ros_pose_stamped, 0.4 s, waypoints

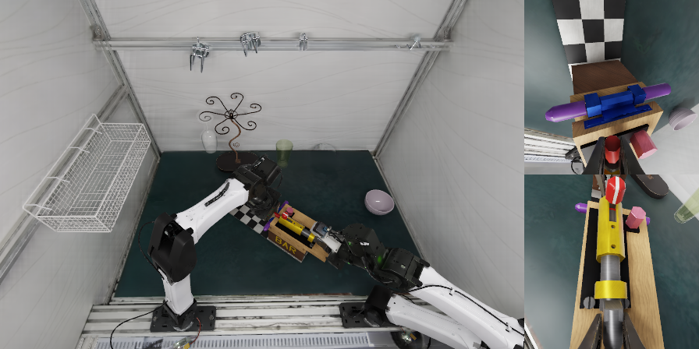R 180 -142 179, 59 45 -67, 76 -59 27, 18. L 292 9 172, 12 -37 -92, 76 -56 32, 13. Camera -135 66 887, 64 -2 -76, -2 -100 1
right_pose: {position: {x: 0.1797, y: -0.1418, z: 0.1787}, orientation: {x: -0.797, y: -0.450, z: -0.400, w: 0.056}}
right_gripper: {position: 0.0180}
left_pose: {position: {x: 0.2919, y: 0.0092, z: 0.1719}, orientation: {x: 0.883, y: 0.425, z: -0.028, w: 0.197}}
left_gripper: {position: 0.0128}

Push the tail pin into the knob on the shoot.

right_gripper: {position: 0.0139}
left_pose: {position: {x: 0.2835, y: 0.0000, z: 0.1727}, orientation: {x: 0.885, y: 0.417, z: -0.045, w: 0.202}}
left_gripper: {position: 0.0069}
